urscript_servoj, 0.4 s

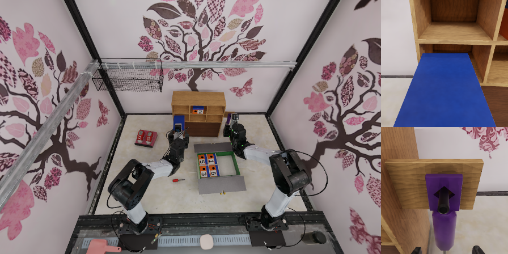R joints 20 102 55 30 20 6, 499 -188 172, 96 -2 -28, -2 -100 0, 43. L joints -35 98 44 47 -35 -5, 432 122 197, 100 0 -9, 0 -100 0, 64. Camera -112 77 890, 64 -2 -77, -2 -100 1
servoj([0.3414, 1.7887, 0.9641, 0.5275, 0.3510, 0.1091]) # right
rq_move(138) # right
servoj([-0.6040, 1.7032, 0.7702, 0.8138, -0.6076, -0.0802]) # left
rq_move(80) # left

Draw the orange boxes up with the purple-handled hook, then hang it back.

servoj([0.3359, 1.8064, 0.9799, 0.5284, 0.3377, 0.1050]) # right
rq_move(140) # right
servoj([-0.5503, 1.8043, 0.9068, 0.7762, -0.5102, -0.0620]) # left
rq_move(93) # left
